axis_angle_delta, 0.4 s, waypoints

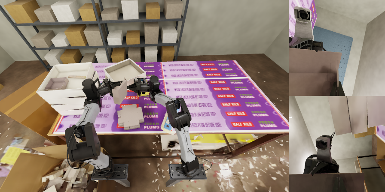R 455 131 274, -4 100 8, -20 7 -98, 0. L 422 161 351, 55 -83 2, 26 19 95, 1. Camera -125 6 860, 65 2 -76, 0 -100 -2

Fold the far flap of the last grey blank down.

right position: -1.8 1.7 0.5; rotation: 0.14 -0.89 -0.43 1.2
left rotation: 0.54 -0.84 0.05 0.2; gripper: 0.0
